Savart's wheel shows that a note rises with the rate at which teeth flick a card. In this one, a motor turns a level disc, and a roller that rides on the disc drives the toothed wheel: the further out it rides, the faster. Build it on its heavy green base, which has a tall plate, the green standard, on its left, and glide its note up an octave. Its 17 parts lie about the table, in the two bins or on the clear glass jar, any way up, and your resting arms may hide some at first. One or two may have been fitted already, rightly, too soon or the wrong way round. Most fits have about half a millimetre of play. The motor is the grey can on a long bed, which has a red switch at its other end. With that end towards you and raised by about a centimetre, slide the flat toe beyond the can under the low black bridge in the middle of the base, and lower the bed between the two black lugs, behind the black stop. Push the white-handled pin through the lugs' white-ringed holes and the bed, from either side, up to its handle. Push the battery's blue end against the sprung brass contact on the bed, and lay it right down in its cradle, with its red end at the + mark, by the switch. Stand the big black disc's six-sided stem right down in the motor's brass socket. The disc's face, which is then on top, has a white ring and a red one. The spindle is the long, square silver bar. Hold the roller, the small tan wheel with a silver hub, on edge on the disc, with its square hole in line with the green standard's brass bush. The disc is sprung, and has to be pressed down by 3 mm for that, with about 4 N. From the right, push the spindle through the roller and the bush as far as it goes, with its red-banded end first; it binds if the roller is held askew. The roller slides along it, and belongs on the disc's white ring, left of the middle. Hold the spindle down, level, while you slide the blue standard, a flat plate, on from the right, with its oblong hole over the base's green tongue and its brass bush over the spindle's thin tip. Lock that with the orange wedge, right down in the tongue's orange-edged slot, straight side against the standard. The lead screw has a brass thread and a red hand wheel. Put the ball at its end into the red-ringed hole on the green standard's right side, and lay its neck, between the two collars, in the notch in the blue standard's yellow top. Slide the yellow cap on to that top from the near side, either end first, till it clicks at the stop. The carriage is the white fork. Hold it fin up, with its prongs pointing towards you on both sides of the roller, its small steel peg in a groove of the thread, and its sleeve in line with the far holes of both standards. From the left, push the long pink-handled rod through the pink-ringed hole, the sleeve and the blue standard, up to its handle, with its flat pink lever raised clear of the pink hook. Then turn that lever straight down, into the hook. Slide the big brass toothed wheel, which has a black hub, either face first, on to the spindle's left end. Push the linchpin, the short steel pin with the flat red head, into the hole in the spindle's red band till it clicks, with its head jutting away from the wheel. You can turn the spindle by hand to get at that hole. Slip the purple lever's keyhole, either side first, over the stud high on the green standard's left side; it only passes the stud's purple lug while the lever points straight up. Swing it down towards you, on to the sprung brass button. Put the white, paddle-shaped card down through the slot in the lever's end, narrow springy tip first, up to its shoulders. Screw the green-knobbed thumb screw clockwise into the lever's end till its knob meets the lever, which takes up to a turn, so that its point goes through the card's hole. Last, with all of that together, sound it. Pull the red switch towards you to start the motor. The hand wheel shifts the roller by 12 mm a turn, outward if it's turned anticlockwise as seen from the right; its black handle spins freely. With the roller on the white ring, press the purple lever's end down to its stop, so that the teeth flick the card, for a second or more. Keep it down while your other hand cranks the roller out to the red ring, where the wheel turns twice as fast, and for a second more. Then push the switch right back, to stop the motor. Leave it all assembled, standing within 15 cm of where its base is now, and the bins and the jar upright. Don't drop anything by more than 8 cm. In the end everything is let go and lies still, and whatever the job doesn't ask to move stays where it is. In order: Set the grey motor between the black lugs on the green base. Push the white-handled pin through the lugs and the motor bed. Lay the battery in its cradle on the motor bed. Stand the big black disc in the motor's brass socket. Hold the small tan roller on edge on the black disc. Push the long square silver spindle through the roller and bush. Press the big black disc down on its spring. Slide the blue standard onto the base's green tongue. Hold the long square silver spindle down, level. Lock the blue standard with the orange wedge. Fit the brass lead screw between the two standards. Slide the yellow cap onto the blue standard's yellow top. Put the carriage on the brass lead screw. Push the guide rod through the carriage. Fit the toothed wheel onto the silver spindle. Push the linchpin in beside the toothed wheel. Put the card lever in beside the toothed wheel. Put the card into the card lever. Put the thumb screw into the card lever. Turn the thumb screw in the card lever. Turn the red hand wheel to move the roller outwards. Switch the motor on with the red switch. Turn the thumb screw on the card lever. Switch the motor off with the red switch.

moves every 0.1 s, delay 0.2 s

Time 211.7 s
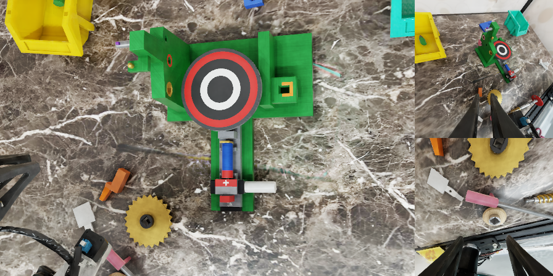C571 R400655206494600498589505455071 L398626254551572548583473452019

R517517501500502489500
R516515500500501490500
R512508500500501493500
R507502501500500497500
